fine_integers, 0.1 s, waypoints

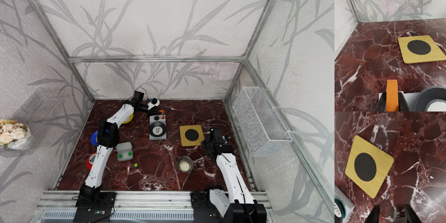R 256 -308 122, 48 -1 -88, -77 -48 -42, 35. L 520 -23 114, -1 -92 -39, -100 2 -2, 12. Camera -107 -85 905, 63 1 -78, 1 -100 -1
25568,-30849,12230,-24316,14359,-6284,3509,52003,-2294,11397,14702,-15239,10013,1211

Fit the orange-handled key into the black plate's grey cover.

25642,-30852,12293,-24318,14411,-6209,3654,52748,-3273,10266,15042,-15328,10119,0
